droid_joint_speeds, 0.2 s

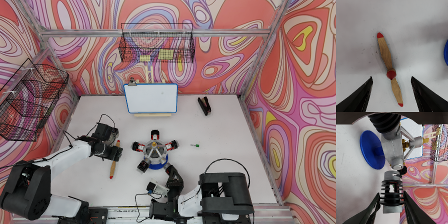R joints 88 100 28 -2 76 -4, 171 -79 70, 97 4 -23, 23 -22 95, 46. L joints -17 82 45 -34 0 -2, 279 222 58, 30 -8 -95, -26 -97 0, 75. Camera -124 -58 881, 64 0 -77, -1 -100 0

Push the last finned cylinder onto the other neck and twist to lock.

[0.01, 0.01, 0.02, -0.05, 0.03, 0.04, 1.00, 0.00, 0.00, 0.00, 0.00, 0.00, 0.00, 0.14]
